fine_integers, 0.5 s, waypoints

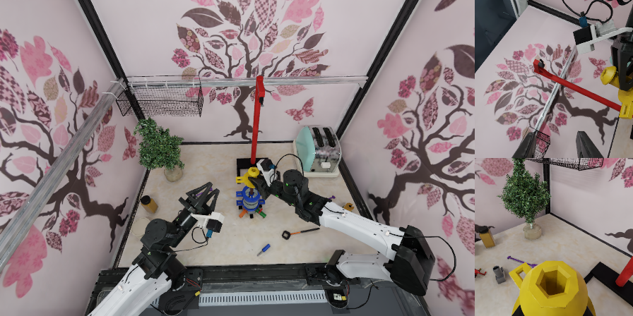R 297 -8 278, 67 70 -24, 72 -69 0, 28. L 189 140 368, 72 -64 26, -4 -42 -91, 35. Camera -127 63 894, 65 -1 -76, -3 -100 -1
29695,-800,27804,-19849,-8433,-15450,2811,18913,13958,36804,-9566,14120,-21576,3530

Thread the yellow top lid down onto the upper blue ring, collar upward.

29901,-606,26004,-20022,-8409,-15335,2554,18991,13977,36831,-9575,13975,-21524,3617
